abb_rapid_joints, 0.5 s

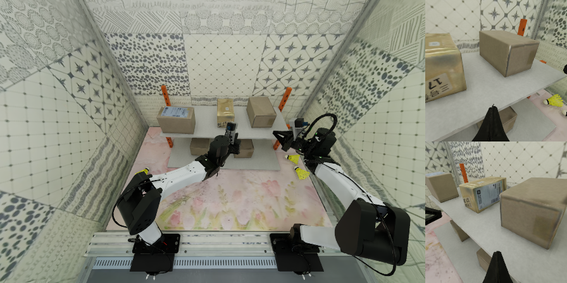R joints -11 80 54 16 -55 -4, 413 -247 298, 72 69 -12, 69 -72 -7, 0. L joints -46 100 71 23 -14 -7, 408 -60 288, 84 -54 -13, -52 -84 12, 0. Camera -36 57 783, 63 0 -77, 0 -100 0
T_ROB_R: MoveAbsJ [-11.3,80.0,53.8,16.4,-55.1,-4.4], vmax, fine, tool0;
T_ROB_R: g_MoveTo 0.0;
T_ROB_L: MoveAbsJ [-46.4,99.8,70.9,22.5,-13.9,-7.4], vmax, fine, tool0;
T_ROB_L: g_MoveTo 0.0;

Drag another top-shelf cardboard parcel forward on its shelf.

T_ROB_R: MoveAbsJ [-16.9,90.3,61.9,18.2,-61.8,-6.9], vmax, fine, tool0;
T_ROB_L: MoveAbsJ [-49.2,113.3,87.6,20.6,-21.5,-3.9], vmax, fine, tool0;
T_ROB_L: g_MoveTo 0.2;
